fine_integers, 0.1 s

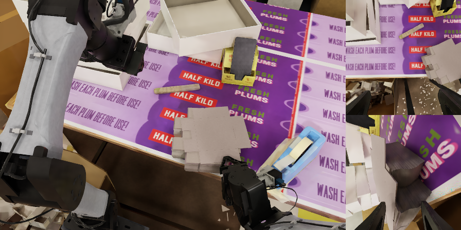R 249 -19 61, 77 40 -50, -40 -32 -86, 51. L 283 275 320, 49 -1 -87, -1 -100 1, 92. Camera -118 1 764, 55 21 -81, 35 -94 0
24913,-1923,6083,-19128,10390,-7071,5059,28336,27511,32015,30243,-59,7962,9220

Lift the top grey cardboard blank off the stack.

25199,-3333,6318,-17671,11484,-8148,4570,28335,27507,32021,30240,-60,7964,9220
